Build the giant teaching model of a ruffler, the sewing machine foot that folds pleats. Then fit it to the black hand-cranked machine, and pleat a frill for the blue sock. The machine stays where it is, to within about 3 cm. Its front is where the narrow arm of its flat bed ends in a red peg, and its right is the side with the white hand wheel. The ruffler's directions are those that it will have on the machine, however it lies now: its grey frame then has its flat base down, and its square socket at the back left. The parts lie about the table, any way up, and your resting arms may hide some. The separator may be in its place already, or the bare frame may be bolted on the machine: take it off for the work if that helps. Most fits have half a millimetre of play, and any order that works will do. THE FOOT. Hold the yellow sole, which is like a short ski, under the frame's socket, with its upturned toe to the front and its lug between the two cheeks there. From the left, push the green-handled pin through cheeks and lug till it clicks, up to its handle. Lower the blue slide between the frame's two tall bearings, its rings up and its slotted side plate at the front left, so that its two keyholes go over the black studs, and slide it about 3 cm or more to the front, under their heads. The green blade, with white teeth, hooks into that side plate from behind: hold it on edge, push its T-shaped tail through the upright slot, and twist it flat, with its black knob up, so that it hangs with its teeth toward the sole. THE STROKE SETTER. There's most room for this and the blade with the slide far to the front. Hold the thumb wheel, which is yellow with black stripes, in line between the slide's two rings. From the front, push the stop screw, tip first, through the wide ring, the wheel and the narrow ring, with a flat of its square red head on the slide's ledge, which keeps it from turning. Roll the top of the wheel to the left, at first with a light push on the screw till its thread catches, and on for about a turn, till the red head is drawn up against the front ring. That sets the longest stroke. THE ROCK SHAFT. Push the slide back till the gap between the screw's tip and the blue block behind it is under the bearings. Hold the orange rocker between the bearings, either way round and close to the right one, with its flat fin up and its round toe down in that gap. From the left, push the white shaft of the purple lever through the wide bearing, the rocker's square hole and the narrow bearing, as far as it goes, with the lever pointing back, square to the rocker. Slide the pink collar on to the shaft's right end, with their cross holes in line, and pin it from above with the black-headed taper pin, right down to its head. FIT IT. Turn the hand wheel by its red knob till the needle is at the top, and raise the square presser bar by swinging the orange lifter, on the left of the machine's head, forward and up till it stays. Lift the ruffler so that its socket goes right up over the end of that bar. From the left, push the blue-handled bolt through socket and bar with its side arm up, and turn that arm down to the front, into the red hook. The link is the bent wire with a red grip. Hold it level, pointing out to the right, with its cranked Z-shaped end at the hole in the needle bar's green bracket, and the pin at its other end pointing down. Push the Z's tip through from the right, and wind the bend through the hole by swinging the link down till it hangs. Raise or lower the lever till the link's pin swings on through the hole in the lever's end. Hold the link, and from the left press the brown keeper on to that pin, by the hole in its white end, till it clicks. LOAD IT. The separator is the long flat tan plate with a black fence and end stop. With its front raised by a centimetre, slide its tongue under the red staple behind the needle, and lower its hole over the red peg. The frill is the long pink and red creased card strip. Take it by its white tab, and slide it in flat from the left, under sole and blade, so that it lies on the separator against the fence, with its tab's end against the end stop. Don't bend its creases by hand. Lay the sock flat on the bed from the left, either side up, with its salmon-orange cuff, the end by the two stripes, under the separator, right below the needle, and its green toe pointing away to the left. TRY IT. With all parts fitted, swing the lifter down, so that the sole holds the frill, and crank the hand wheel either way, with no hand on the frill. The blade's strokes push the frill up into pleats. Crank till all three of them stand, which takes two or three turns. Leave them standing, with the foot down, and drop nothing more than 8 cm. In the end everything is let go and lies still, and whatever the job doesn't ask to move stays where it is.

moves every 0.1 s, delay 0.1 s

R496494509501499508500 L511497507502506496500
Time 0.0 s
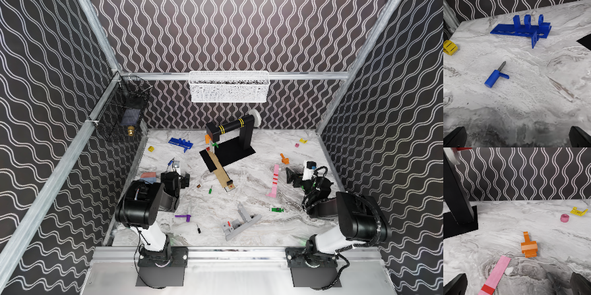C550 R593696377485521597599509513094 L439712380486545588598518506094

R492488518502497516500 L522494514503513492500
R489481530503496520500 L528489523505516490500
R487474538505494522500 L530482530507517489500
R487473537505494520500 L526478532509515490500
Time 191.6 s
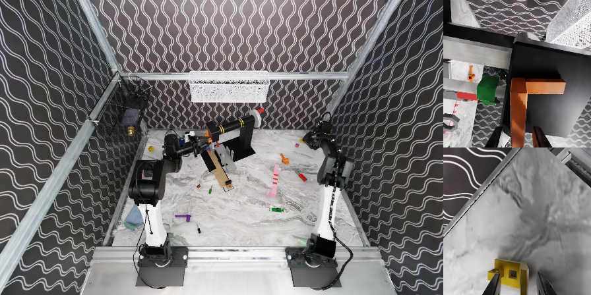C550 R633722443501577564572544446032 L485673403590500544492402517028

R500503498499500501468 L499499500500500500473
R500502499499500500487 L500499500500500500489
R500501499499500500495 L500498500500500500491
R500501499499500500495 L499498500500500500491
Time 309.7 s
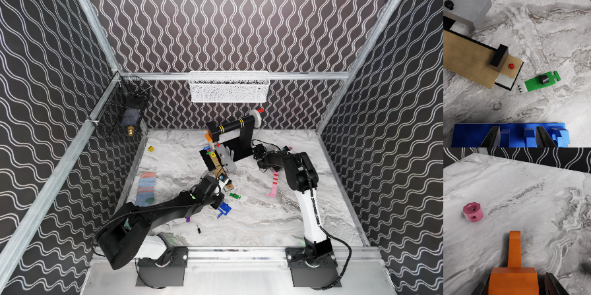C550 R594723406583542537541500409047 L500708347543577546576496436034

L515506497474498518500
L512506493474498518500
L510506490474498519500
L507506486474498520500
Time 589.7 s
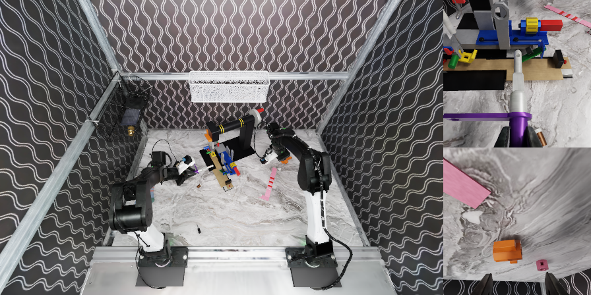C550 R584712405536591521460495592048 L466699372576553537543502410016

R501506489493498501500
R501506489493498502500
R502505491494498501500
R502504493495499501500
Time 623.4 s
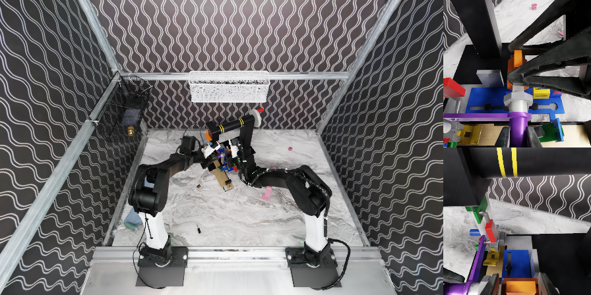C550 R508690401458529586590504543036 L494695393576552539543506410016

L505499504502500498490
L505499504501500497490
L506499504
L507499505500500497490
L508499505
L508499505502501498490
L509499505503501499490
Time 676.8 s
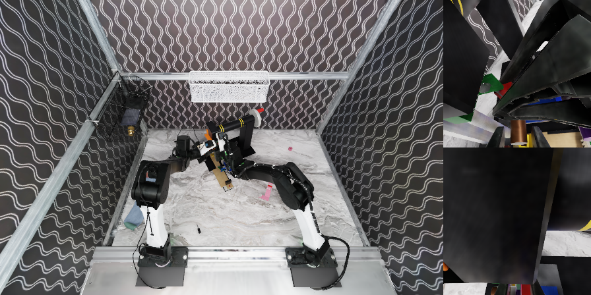C550 R493688410455527585589503546017 L488694405575536555541539418026

R506499501501503497500 L488498490501501501500
R507498499501503497500 L484494490503502501500
R508496497501503497500 L479493484503503501500
R509495494501503497500 L476496478502504502500
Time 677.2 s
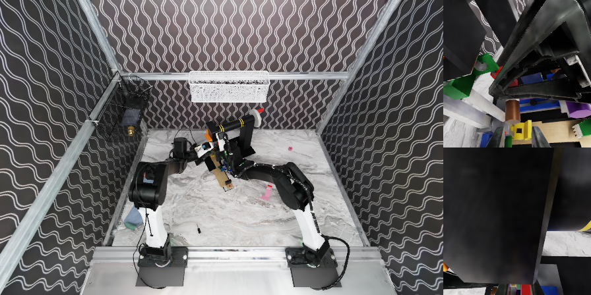C550 R493688410455527585589503546017 L484694402575537555541538417026

R511492490501503497500 L479506469498504507509
R513489487501503497500 L483514463495504512509
R513488487501503497500 L489518464493504513505
R514482487503504498500 L497519460493506515500
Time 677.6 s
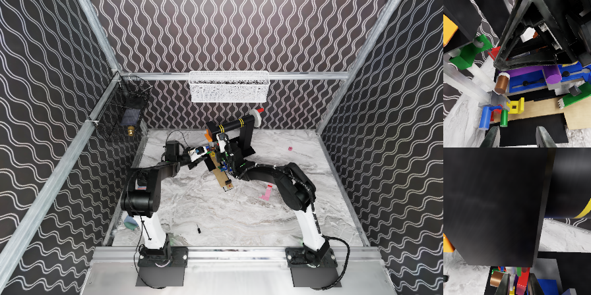C550 R493689407454530584588503547016 L477694394575541553537540416034

R516475490504505499500 L501520457492506518500
R518473491505506500500 L503520457493506518500
R529468494506508501500 L505519455493509519500
R550462505508514501500 L506520452493511519500
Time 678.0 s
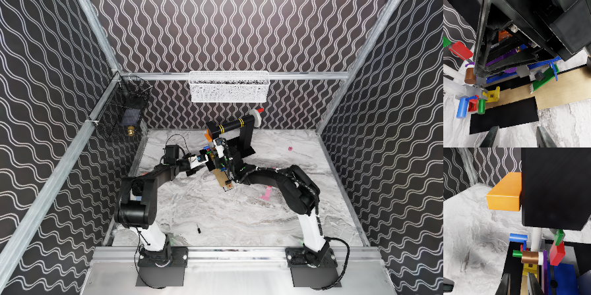C550 R489690397446535577582503557016 L477696383572552547527541413035

R561456514509518502500 L505521454493511518500
R556454523511519503531 L502519465493507514500
R562459528510521502531 L500519464494508515500
R570468530509521500517 L499519458494510517500
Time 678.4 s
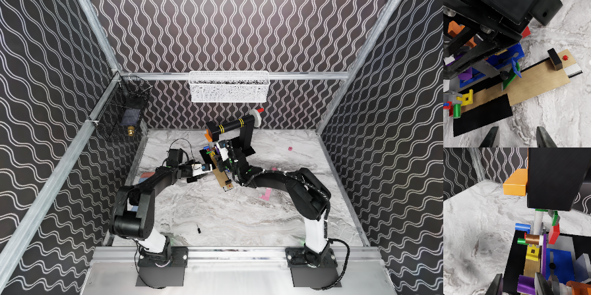C550 R494687392444536575581504558038 L480698372568562539513542410035

R566473529508521499500 L499517464494509515500
R562470529509521499500 L498515469495507513500
R562472532509521499500 L497516470494507514500
R569479535508522498500 L498518464494509515500
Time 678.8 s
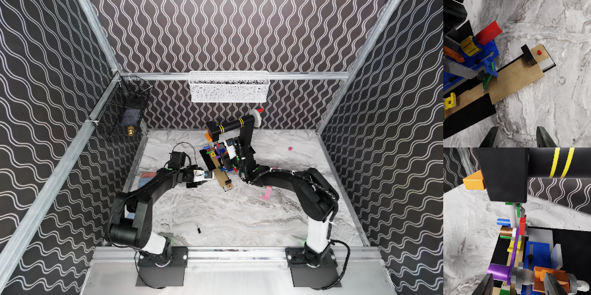C550 R503687394448538576583504555046 L481699364565568533503541409035

R563479533508521498500 L498515470495507513500
R569481537508523497500 L497516468495508513500
R557477531509520498500 L495514476495505511500
R563478530509521497500 L497516471494507513500
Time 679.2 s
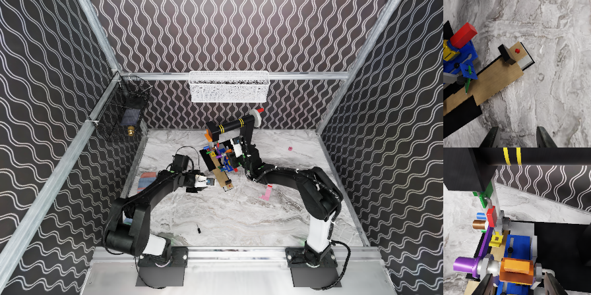C550 R512690398452541577586503552046 L481701357560575528492540409035

R569480531508521497500 L499516467494508515500
R566478530508521497500 L498515471495507513500
R570479531508522497500 L497516469494507514500
R558477526509520497500 L494514477495505511500
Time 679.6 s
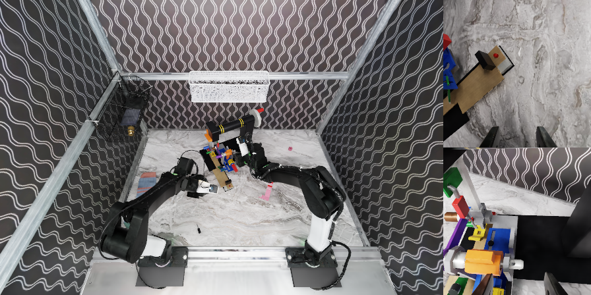C550 R520692401456544578588503548046 L483703350555580523482538409035

R563480526508520497500 L496515472495507513500
R569483529508521496500 L497516468495509515500
R566480528508521496500 L497514473495507513500
R570482529508522495500 L496515471495508514500
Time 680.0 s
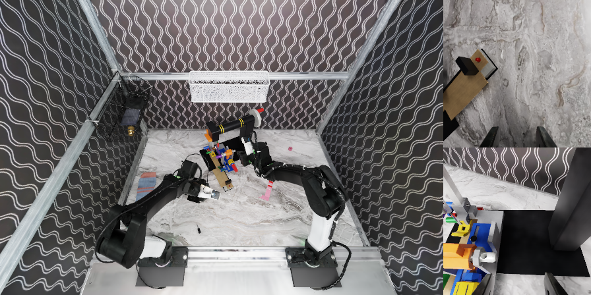C550 R526694403458546578589503546046 L484704345551584519475536410035

R558480524509520496500 L493514478495505512500
R563483526508520495500 L493515472496508514500
R570487529507521495500 L493515469496510515500
R566486528507520495500 L492513474496508513500
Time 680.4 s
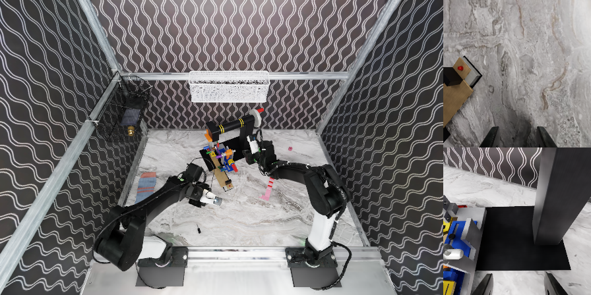C550 R534696406462548579591503542046 L485706340546588515466533412035

R570489529506521494500 L491513472496509514500
R558489525507519494500 L489512479496506512500
R562493528506519493500 L489512474497509514500
R568496531505520493500 L487513471497511516500
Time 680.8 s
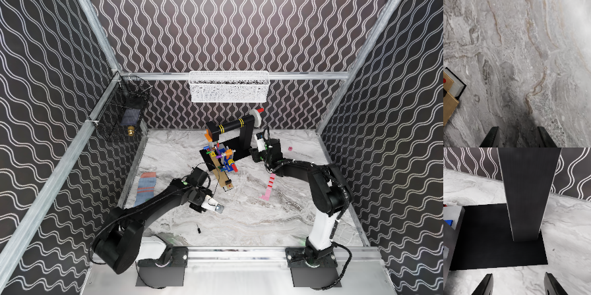C550 R544697409466550580593503537046 L486708333539591511456529415035

R578501536504522493500 L486513467498513518500
R569498532505521493500 L485512474497510516500
R555493525506518493500 L484510482497506513500
R556493524506518493500 L482510482498507514500
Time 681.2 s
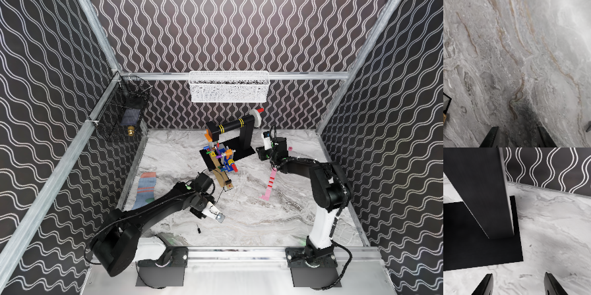C550 R554701414471553580595504532046 L486709327532594508445526421035

R564496527505519493500 L482510476499510516500
R576501530504520492500 L481511470499513518500
R572499527504520492500 L481509476498510515500
R560494522505519492500 L481509484498506513500
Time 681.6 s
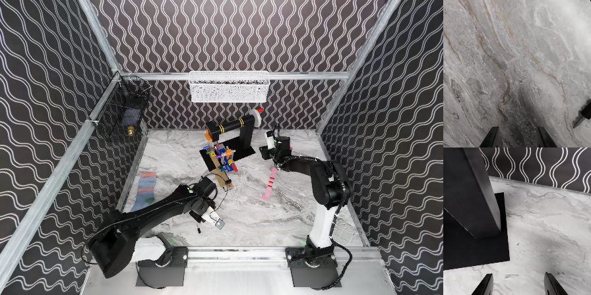C550 R561704417473555579596504529046 L485710322526596507436523426035

R559494520505518492500 L480508484498507514500
R565497522505518492500 L479508480499510516500
R578503524503520492500 L477508475500513518500
R573502521503520492500 L478508479499510516500
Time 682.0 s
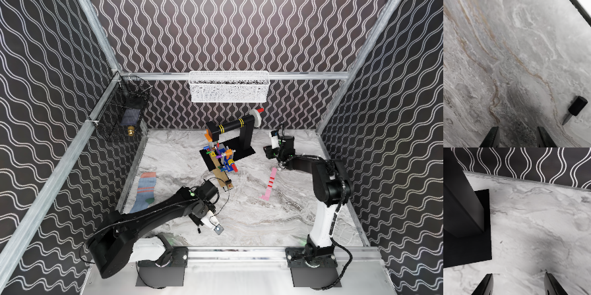C550 R567706419476557579596505526046 L484711319520598507430519431035

R561496517504518492500 L479507485499507514500
R561496516504517491500 L478506486500508515500
R567498517504518492500 L476506483501511517500
R578503518503519491500 L474506479501513518500
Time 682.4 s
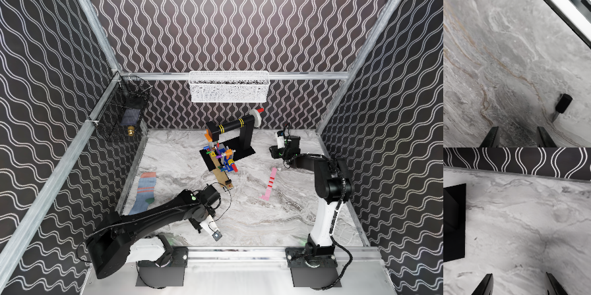C550 R576709420479559578597506522046 L482711316514599508424516437035

R574502515503519491500 L475506484500510516500
R563498513504518491500 L477505489499507514500
R559496512504517491500 L477504490500507514500
R560496512504516491500 L476504488500508515500
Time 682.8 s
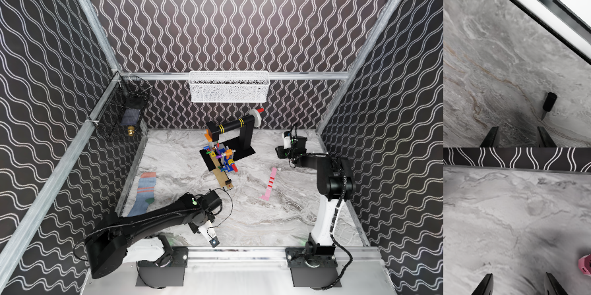C550 R585713422482561577598507517046 L480711313509599510418513444035

R564499512503517491500 L476504487501509515500
R567500510503518491500 L476504488500508515500
R564499509503518491500 L476504490500508514500
R558497509503516490500 L477503491500507514500
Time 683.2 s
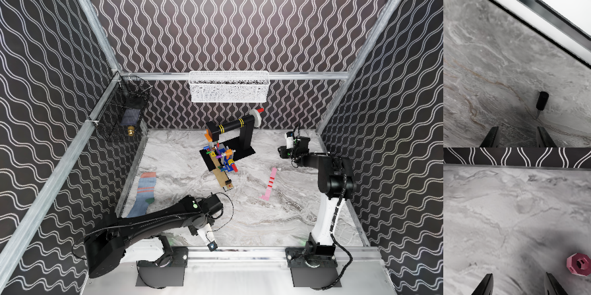C550 R590715422483562577599508515046 L479711311505599511414510449035

R555495509503516490500 L478503492500506513500
R554495509503516490500 L479503492500506513500
R552495508504516490500 L480503493499504512500
R550495508504515490500 L482503491499506511500
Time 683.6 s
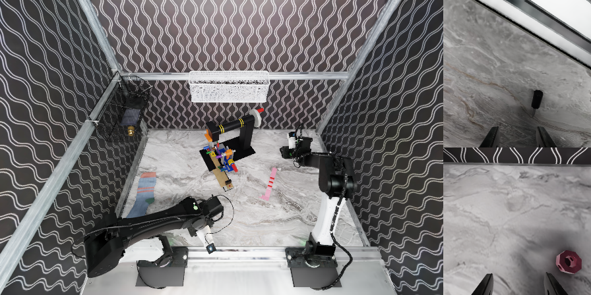C550 R593716423484563576599508514046 L478711310503599513412508453035

R548494508504515490500 L484503489499507510500
R548493508504515490500 L484503488499508510500
R548492508504515490500 L483503490499506510500
R548492508504515490500 L482503493499504510500
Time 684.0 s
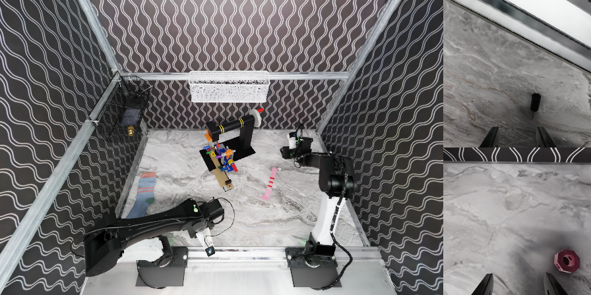C550 R594716423484563576599508513046 L479711309503599513410508457035

R544493508504515490500 L482503495499503510500
R533495506503512491500 L482503495499503510500
R521496505503509492500 L482503495499503510500
R515497503502507494500 L482503495499503510500
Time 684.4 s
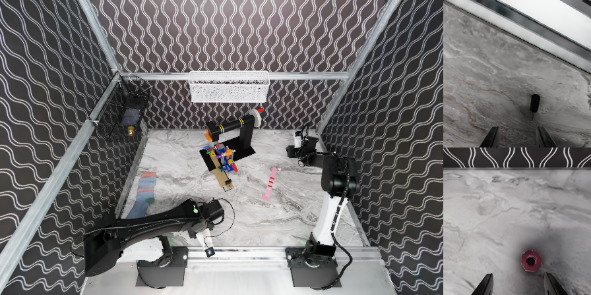C550 R603715424493562578600504506046 L478711308503599513410508457035

R510497502501506495500 L484503496499502509500
R507499501500504497500 L488502496499502507500
R504500500500503498500 L492502497499501505500
L495501498499500503500
